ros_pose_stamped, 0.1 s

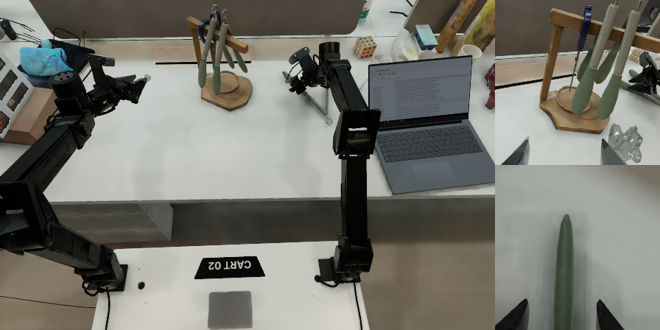R 642 -249 35, 56 38 -73, 58 -81 2, 46. L 464 229 244, 77 -60 -23, -54 -79 29, 46. Camera -138 -47 847, 48 -1 -88, -3 -100 0
right_pose: {position: {x: 0.6417, y: -0.2495, z: 0.0348}, orientation: {x: -0.886, y: -0.288, z: -0.350, w: 0.103}}
right_gripper: {position: 0.0459}
left_pose: {position: {x: 0.4641, y: 0.2289, z: 0.2437}, orientation: {x: 0.770, y: -0.143, z: 0.551, w: 0.289}}
left_gripper: {position: 0.0460}

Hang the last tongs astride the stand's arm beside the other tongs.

right_pose: {position: {x: 0.6458, y: -0.2473, z: 0.0229}, orientation: {x: -0.891, y: -0.280, z: -0.343, w: 0.103}}
right_gripper: {position: 0.0457}
left_pose: {position: {x: 0.4641, y: 0.2289, z: 0.2438}, orientation: {x: 0.769, y: -0.143, z: 0.552, w: 0.288}}
left_gripper: {position: 0.0458}
